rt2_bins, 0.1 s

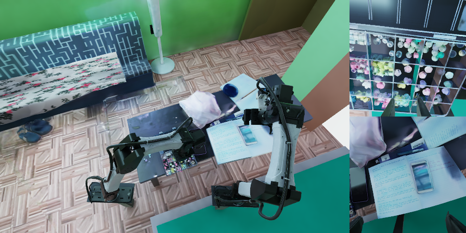R 277 -349 310, 47 1 -88, 2 -100 0, 92. L 182 -41 49, -1 0 -100, 47 -88 -1, 23. Camera -142 -20 993, 52 2 -85, 3 -100 -1

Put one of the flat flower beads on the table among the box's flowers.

0 128 128 128 128 128 128 0 128 134 135 129 129 127 190
